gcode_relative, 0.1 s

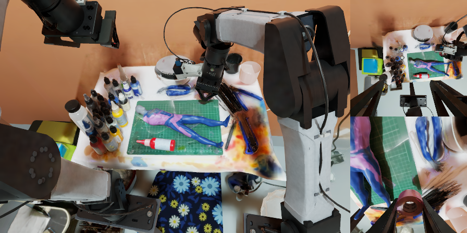R 373 16 76, 2 14 -99, 99 -14 0, 45. L 273 256 319, 46 0 -89, 1 -100 1, 92. Camera -79 -3 569, 57 17 -81, 17 -98 -9

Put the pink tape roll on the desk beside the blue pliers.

T1 G91 G1 X-0.1 Y-2.7 Z0.3 A0.0 B0.0 C0.0 S34.3
